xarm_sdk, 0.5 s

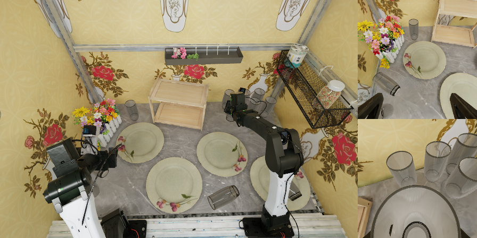R 571 -260 150, 80 -23 -56, -31 -95 -6, 65. L 205 336 321, 79 -3 -61, -4 -100 1, 91. Camera -125 61 887, 64 0 -77, -2 -100 -1
right.set_servo_cartesian([571.4, -259.7, 149.6, -173.4, -56.0, -23.8])
right.set_gripper_position(610)
left.set_servo_cartesian([204.9, 335.7, 321.5, 179.2, -52.5, -1.5])
left.set_gripper_position(850)

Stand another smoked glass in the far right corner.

right.set_servo_cartesian([624.9, -298.0, 133.0, -179.5, -67.7, -15.2])
right.set_gripper_position(224)
left.set_servo_cartesian([204.9, 335.6, 321.3, 179.2, -52.5, -1.5])
